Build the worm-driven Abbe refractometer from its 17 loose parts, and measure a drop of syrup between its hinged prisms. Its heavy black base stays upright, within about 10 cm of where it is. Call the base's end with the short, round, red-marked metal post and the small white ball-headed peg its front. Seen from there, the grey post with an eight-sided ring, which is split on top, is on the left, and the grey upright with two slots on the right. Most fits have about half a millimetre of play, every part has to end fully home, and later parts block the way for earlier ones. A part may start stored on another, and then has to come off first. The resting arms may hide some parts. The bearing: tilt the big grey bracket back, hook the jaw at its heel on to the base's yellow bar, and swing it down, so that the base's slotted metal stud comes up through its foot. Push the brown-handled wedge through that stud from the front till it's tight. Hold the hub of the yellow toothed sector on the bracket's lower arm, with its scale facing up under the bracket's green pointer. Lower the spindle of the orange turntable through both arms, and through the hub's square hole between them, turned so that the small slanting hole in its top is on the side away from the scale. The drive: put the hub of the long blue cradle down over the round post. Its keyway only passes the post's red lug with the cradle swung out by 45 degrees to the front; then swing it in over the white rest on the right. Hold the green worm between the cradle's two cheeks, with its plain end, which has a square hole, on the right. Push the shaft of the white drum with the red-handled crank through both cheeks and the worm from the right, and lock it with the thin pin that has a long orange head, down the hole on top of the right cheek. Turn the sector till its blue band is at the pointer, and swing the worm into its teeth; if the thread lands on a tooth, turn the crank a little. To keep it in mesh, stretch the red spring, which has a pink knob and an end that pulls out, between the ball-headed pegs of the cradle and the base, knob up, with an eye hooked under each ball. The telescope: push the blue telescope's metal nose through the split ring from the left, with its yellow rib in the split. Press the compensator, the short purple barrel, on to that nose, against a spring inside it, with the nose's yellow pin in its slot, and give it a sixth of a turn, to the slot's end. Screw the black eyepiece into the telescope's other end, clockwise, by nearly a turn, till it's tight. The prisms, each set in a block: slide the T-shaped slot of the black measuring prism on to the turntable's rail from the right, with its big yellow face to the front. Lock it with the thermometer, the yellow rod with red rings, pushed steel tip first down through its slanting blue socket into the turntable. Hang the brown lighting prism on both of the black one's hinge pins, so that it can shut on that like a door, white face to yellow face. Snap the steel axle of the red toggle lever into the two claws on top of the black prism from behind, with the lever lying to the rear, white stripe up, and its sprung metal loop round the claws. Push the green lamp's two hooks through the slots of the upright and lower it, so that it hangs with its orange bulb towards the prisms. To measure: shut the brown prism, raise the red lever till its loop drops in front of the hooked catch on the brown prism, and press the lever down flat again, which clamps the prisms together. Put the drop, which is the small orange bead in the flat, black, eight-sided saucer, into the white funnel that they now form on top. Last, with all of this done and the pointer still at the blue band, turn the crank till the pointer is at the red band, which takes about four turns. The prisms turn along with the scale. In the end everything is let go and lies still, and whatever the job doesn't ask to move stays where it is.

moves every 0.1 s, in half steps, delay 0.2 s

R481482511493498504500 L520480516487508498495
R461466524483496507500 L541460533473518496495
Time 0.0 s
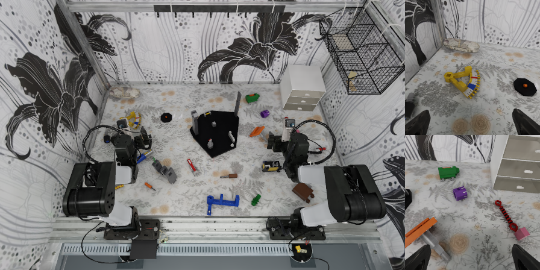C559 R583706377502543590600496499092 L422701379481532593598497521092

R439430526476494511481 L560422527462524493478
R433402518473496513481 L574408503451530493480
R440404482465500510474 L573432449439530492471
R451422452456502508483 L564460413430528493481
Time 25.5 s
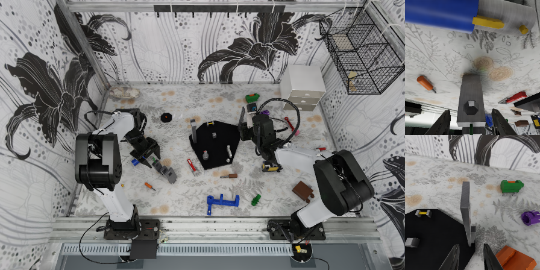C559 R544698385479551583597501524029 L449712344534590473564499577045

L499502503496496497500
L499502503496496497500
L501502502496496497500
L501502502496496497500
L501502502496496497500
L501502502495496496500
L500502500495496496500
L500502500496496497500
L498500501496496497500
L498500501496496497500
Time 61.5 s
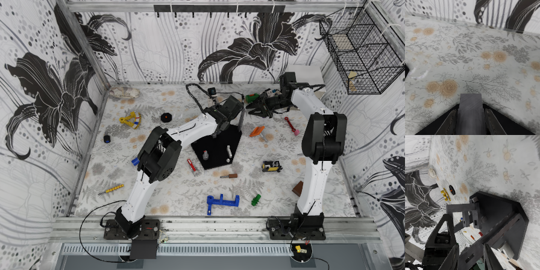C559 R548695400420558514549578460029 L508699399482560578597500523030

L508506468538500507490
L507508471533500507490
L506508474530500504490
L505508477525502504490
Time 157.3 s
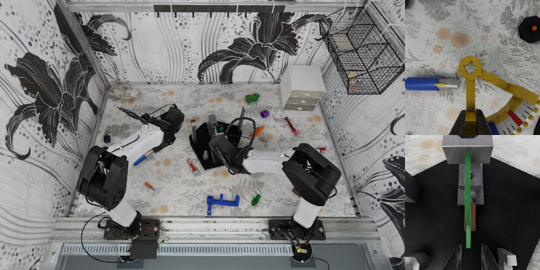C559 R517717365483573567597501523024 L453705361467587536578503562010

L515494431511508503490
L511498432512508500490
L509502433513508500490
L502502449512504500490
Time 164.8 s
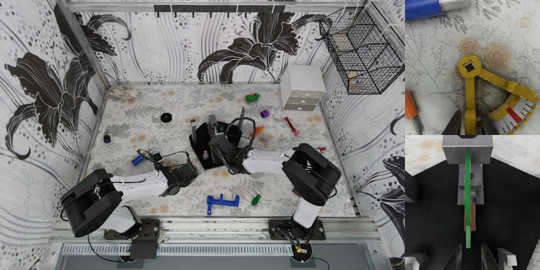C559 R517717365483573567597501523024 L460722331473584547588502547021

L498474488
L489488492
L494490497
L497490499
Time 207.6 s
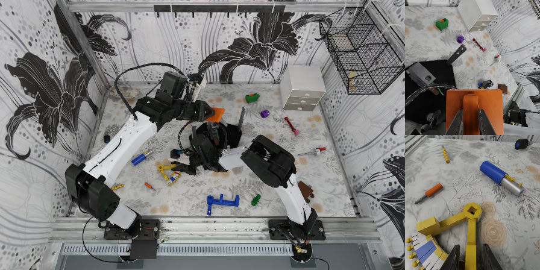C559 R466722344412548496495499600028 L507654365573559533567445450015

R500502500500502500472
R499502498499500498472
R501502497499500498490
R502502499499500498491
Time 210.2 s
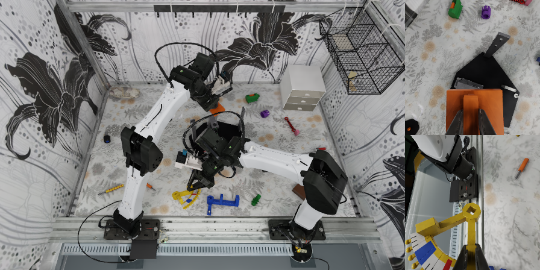C559 R491689306436561453503563578010 L511675388542587525556497417015

R611478524484528504490 L493482492
R578488576511532517490 L492484489
R550492600531528524490 L492484489
R530490614547520527490 L492484489
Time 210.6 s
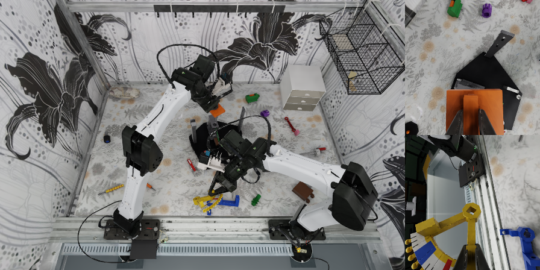C559 R508687308432560458518570569010 L511675389543587526555498417015

R525490625557518526490 L492484489
R528488631564518522490 L492484489
R531490633566520517490 L492486489
R538490632568520511490 L492486489
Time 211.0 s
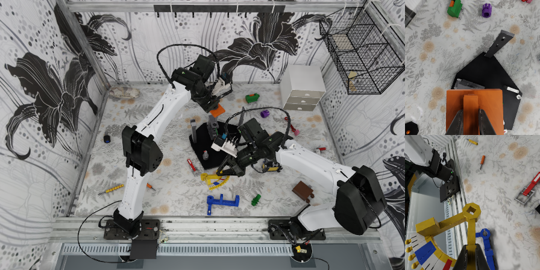C559 R513687328421559482523556580010 L511675389542587526555498417015

R543490634568520508490 L493488488
R546494627565518506490 L494492489
R549500619560516501490 L494498489
R549506603554514498490 L494498489
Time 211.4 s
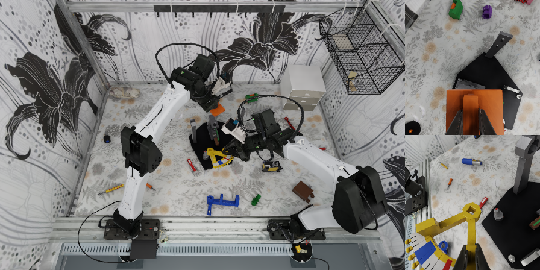C559 R520686349419557510533531589010 L511673389543586528555500417015

R549508590549514498490 L494498489
R543516570542510498490 L494498489
R540522556536508499490 L494498489
R529526537527504499490 L494498489
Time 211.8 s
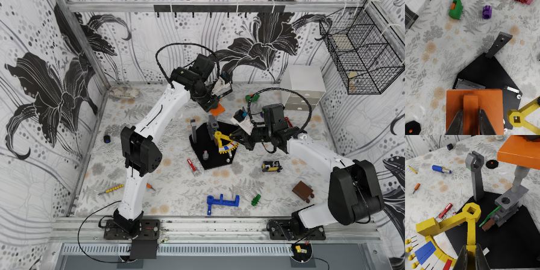C559 R528689364422555529542512590010 L511673389543586528555500417015

R521526523521500500490 L495498491
R514520513517498502490 L496500493
R511516508514498501490 L495502496
R506506503513498502490 L495502496
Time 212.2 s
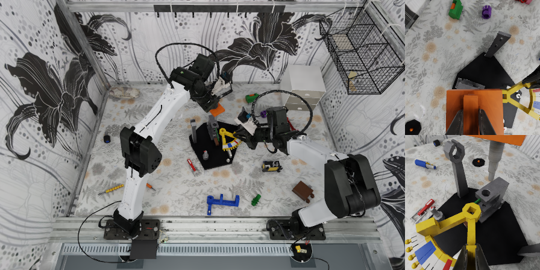C559 R531695368423554535544504590010 L510673388542586528555500417015

R505498502511496503490 L495502496
R504494503508498502490 L497502495
R504496500506498503490 L495502496
R504496498505498502490 L495502496
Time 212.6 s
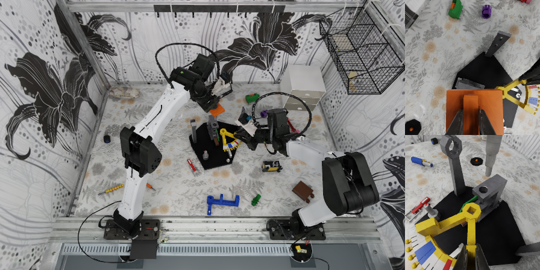C559 R532696369423552537544502590010 L510673388542586528555500416015

R504496498505498502490 L496502497
R503498496 L496502497
R503498496 L496502497
R504498495 L496502497
R505498497 L495502496
R505498497 L498502496
R503498496 L498502496
R504498495
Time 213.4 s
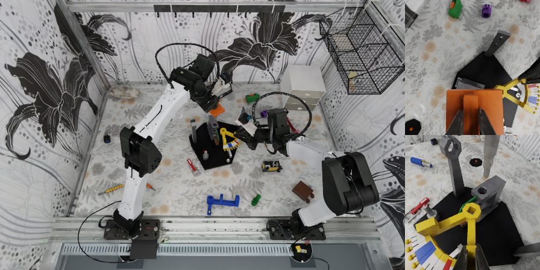C559 R532696369423552537544502590010 L510673388542587527555500416015

R504498495
R505498497
R504498495
R504498495
R504498495
R504498495
R503498496
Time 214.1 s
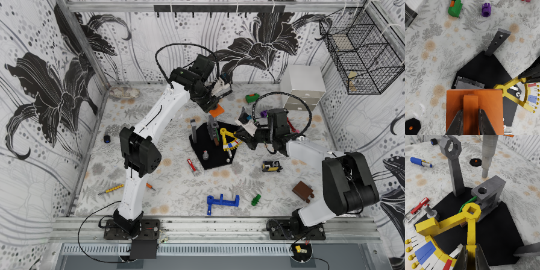C559 R532696369423552537544502590010 L510673388542587527555500416015

R504496498
R502492499
R502490499
R500492500
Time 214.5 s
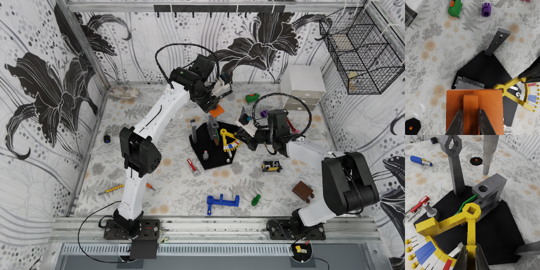C559 R532697369423552537544501590010 L510673388542587527555500416015

R502492499
R502492499
R501492497
R499492498
R499492498
R499492498
R499492498
R501502497
R502512499
R501522497
R502528499
R499532498
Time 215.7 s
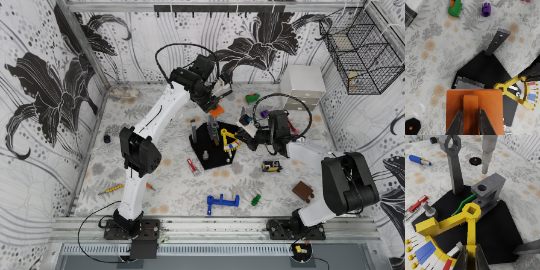C559 R533698369423552538544500590010 L510673388542587527555500416015

R496530497
R490526499502496504490
R486524499
R479518500
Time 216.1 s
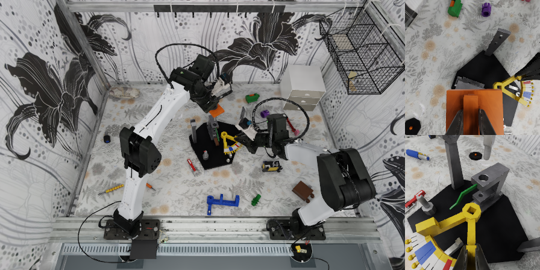C559 R533704368424552538545500590010 L510673388542587527555500416015

R472512499
R466506500
R470504503
R478504505
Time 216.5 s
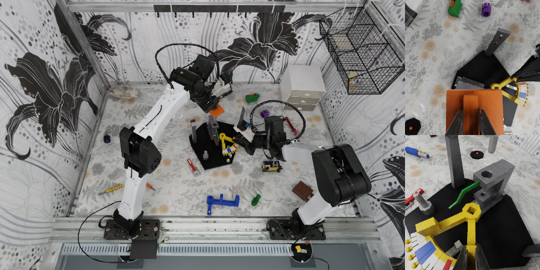C559 R530706368422551537542499591010 L510673388542587527555500416015

R482500512
R482498517
R482496521
R485492522
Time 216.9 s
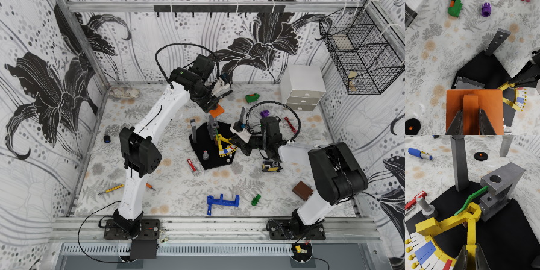C559 R527707368422551536542500591010 L510673388542587527555500416015

R488488520
R490490515
R492492514
R492492514
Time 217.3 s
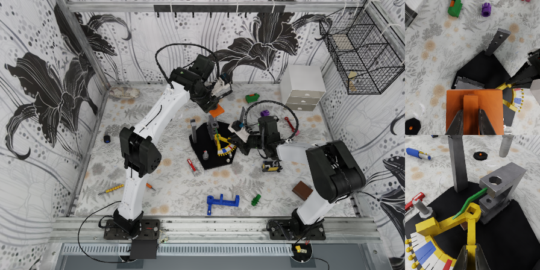C559 R526707369422551536543500591010 L510673388542587527555500416015

R492492514
R492492514
R492490514
R494492510
R497494506
hold
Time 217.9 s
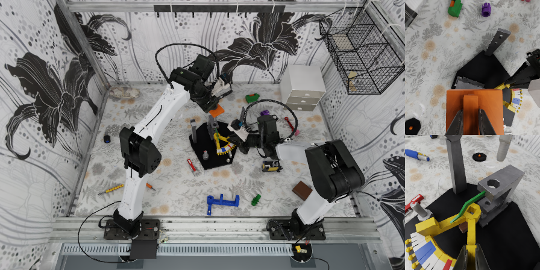C559 R526706370422551537543500590010 L510673388542587527555500416015

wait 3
R498498505
R498500505
R499502507
R499502507
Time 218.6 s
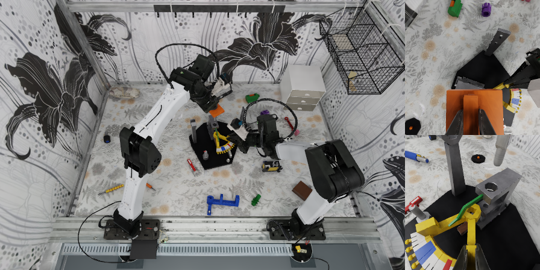C559 R525706371422550538543500590010 L510673388542587527555500416015

R500502509
R500502509
R499502507
R501504506
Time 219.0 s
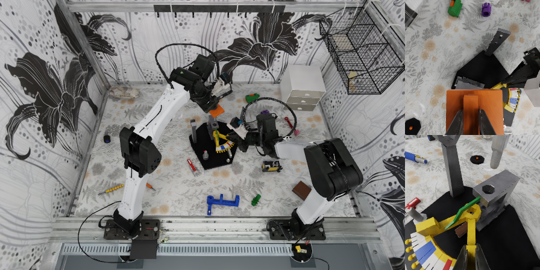C559 R525706372422550538543499590010 L510673388542587527555500416015

R501504506
R501504506
R503504505
R503504501
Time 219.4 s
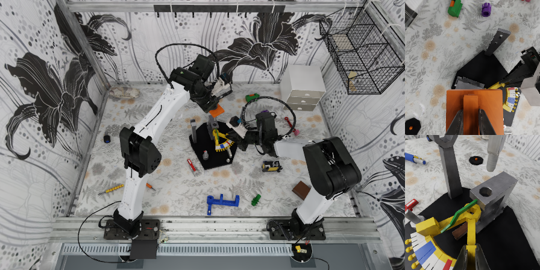C559 R524706374422550538543499590010 L510673388542587527555500416015

R503504501
R504504498
R504504498
R504504498
R504504498
R504504498
R504504498
R504504498
R504504498
R504504498
R504504498
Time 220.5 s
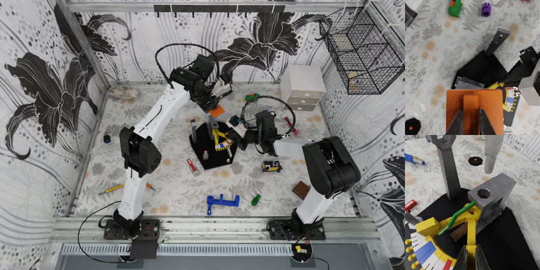C559 R524706374422550538543499590010 L510673388542587527555500416015

hold
hold
hold
R501500502
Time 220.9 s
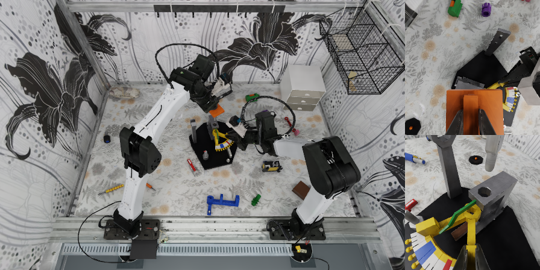C559 R524706374422551537543500590010 L510673388542587527555500416015

R500500504
R498500508
R498500508
R498502508
R498500508
R498500508
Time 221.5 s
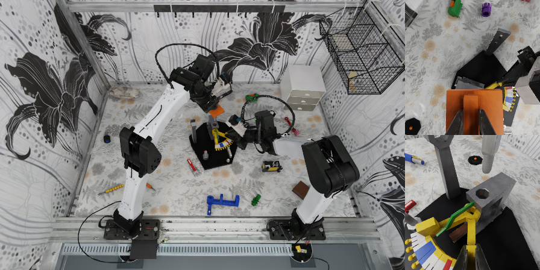C559 R524706375422551537543500590010 L510673388542587527555500416015

R499500510
R499500510
R500502509
R500502504
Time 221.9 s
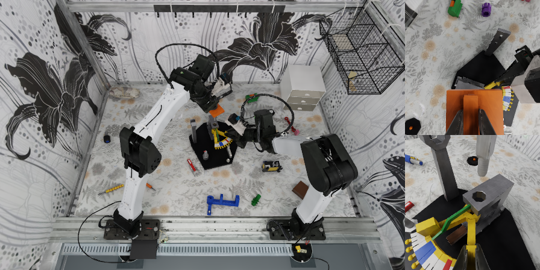C559 R523706377422551537543500590010 L510673388542587527555500416015

hold
hold
hold
hold
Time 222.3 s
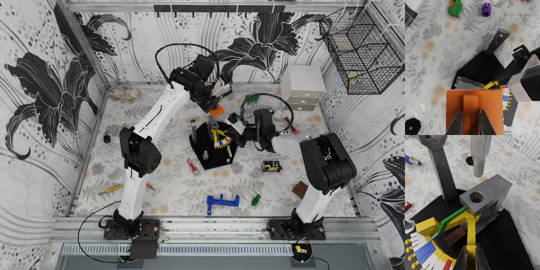C559 R523706377423551537544500590010 L510673388542587527555500416015

hold
R501500502
R500500504
R498500505
R498502505
R497502504
R497502504
hold
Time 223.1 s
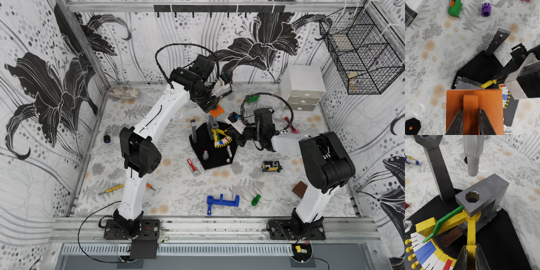C559 R524707379423551538544500590010 L510673388542587527555500416015

hold
hold
hold
hold
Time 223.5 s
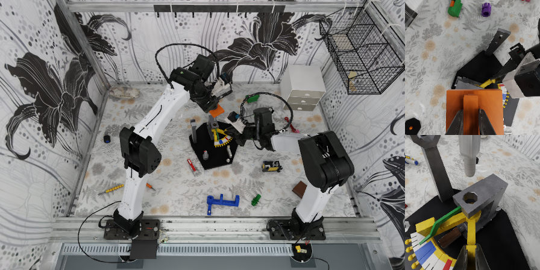C559 R523707379423551538544500590010 L510673388542587527555500416015

hold
hold
R498500496
hold
hold
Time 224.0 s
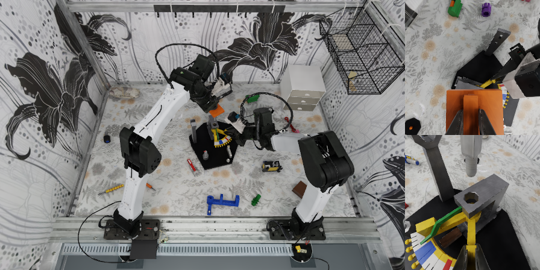C559 R523707379422551537543500590010 L510673388542587527555500416015

hold
hold
hold
hold
R499500498
R496500497
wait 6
L500504500
L500510500
L500514500
L501512502
L503508505
L504506507506500499490
L506504506508500498490
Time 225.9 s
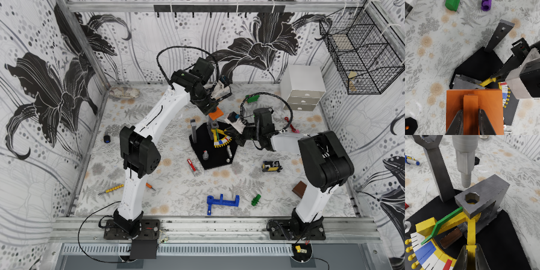C559 R523707379422551537543500590010 L509677387540588525555499417015

L505506504508500498490
L503500505506500499490
L503494510506500499490
L503490510505500497490
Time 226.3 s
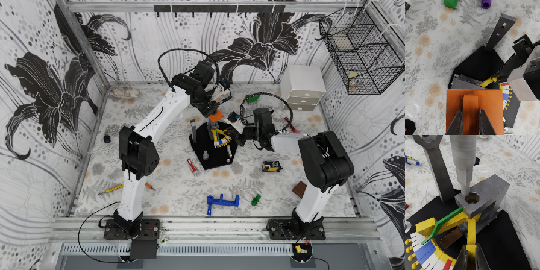C559 R523707379422551537543500590010 L510679386540588526555499416015

L502492508
L502492508
L502492508
L501494506
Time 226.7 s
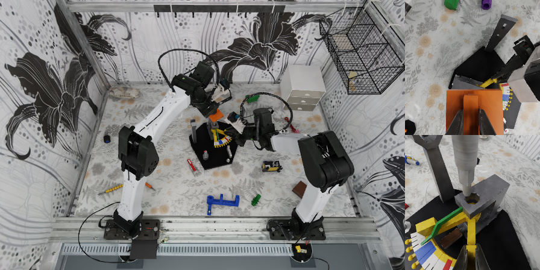C559 R523707379422551537543500590010 L510679387541587527555500416015

L501494506
L501494506
L501494506
L501494506
L500494504
L500494504
L499494503
L501496502
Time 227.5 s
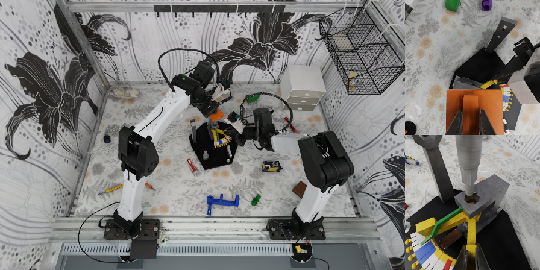C559 R523707379422551537543500590010 L510679387541587527555500416015

L501496502
L501496502
L501496502
L501496502
L501496502
L501496502
L501496502
L501496502
L497500504
L496504505
L496510505
L495514503500498500490
L496514500
L496510500
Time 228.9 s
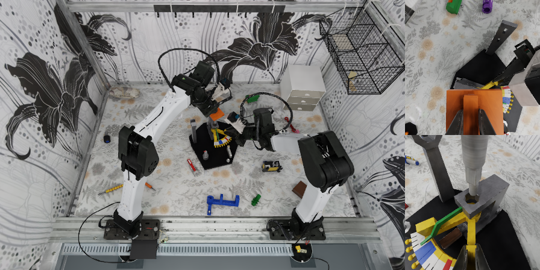C559 R523707379422551537543500590010 L510679388542586528555501416015

L496506500
L495506498
L495506498
L495506498
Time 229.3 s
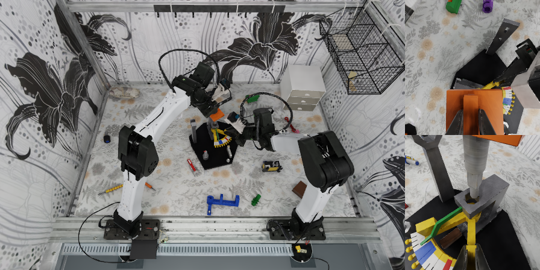C559 R523707379422551537543500590010 L511680388542586528555501416015

L495506498
L495506498
L495506498
L495506498
L495506498
L495504498
L495504498
L496500500
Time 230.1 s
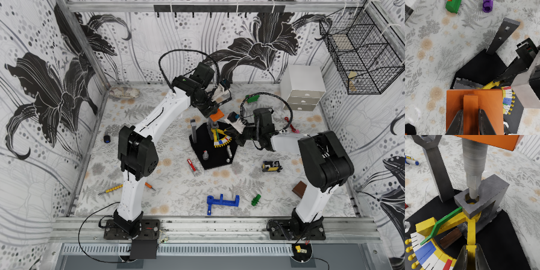C559 R523707379422551537543500590010 L510680388542587528555501416015

L496502500
L496500500
L496500500
L496500500
L496500500
L496500500
L496502502
L496502502
L496502502
L496504502
L495506503
L495508503
L495506503
